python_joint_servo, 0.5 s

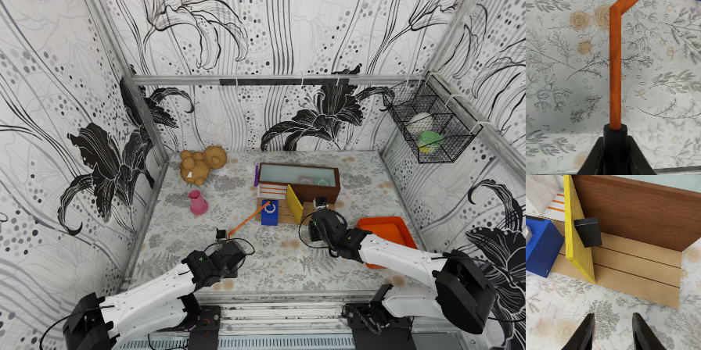R joints 43 73 36 -12 24 25, 285 -134 111, 72 11 -68, 16 -99 0, 37. L joints -54 51 29 -49 -16 -51, 149 191 72, 42 -7 -90, -1 -100 8, 17. Camera -146 69 908, 64 -1 -77, -2 -100 0
right.servo_j([0.751, 1.276, 0.635, -0.209, 0.417, 0.435])
right.gripper.move(0.037)
left.servo_j([-0.934, 0.890, 0.500, -0.850, -0.275, -0.889])
left.gripper.move(0.017)

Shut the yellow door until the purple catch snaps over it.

right.servo_j([0.760, 1.471, 0.373, 0.754, 0.390, 0.147])
right.gripper.move(0.038)
left.gripper.move(0.000)
